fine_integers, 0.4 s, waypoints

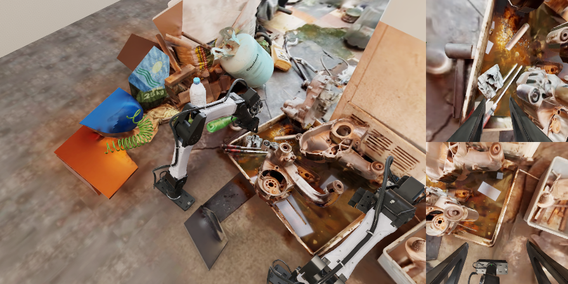R 277 -347 319, 47 3 -88, 1 -100 -3, 92. L 441 200 143, 35 -28 -89, -4 -96 28, 36. Camera -312 -181 1150, 46 38 -80, 64 -77 0
27676,-34669,31902,-30181,-107,-7518,9180,44111,19994,14278,28080,168,5190,3603

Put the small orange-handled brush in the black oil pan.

27679,-34663,31917,-30178,-110,-7527,9180,35473,28972,15471,27415,7884,4935,3380
